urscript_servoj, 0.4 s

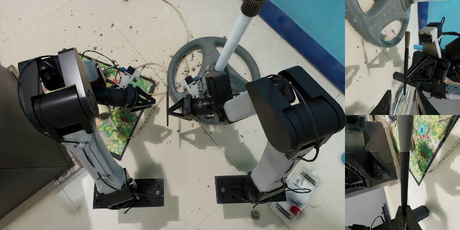R joints 18 114 32 28 -60 41, 255 51 187, 1 91 -41, -3 -41 -91, 6. L joints 17 126 64 -64 59 37, 281 118 205, -4 -91 -42, 4 -42 91, 36. Camera 60 64 859, 26 -3 -96, -4 -100 2
servoj([0.3194, 1.9977, 0.5654, 0.4857, -1.0389, 0.7225]) # right
rq_move(237) # right
servoj([0.2984, 2.2055, 1.1229, -1.1145, 1.0324, 0.6455]) # left
rq_move(156) # left

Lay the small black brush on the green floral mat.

servoj([0.3199, 1.9841, 0.5670, 0.4907, -1.0645, 0.7157]) # right
rq_move(255) # right
servoj([0.2973, 2.2009, 1.1309, -1.1182, 1.0799, 0.6658]) # left
